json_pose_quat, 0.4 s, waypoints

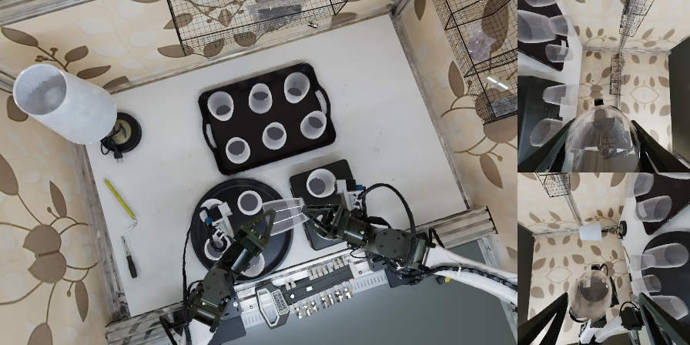R 209 -38 249, 62 77 -11, -15 -2 -99, 94. L 228 47 268, 55 -83 -5, 6 -2 100, 75. Camera 254 64 974, 11 -3 -99, -29 -96 0
{"right": {"position": [0.209, -0.038, 0.249], "rotation": [0.639, -0.690, 0.283, -0.189], "gripper": 0.094}, "left": {"position": [0.228, 0.047, 0.268], "rotation": [0.662, 0.691, 0.223, 0.186], "gripper": 0.075}}

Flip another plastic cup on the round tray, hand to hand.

{"right": {"position": [0.225, -0.015, 0.261], "rotation": [0.655, -0.678, 0.275, -0.191]}, "left": {"position": [0.229, 0.048, 0.266], "rotation": [0.659, 0.693, 0.223, 0.186], "gripper": 0.033}}
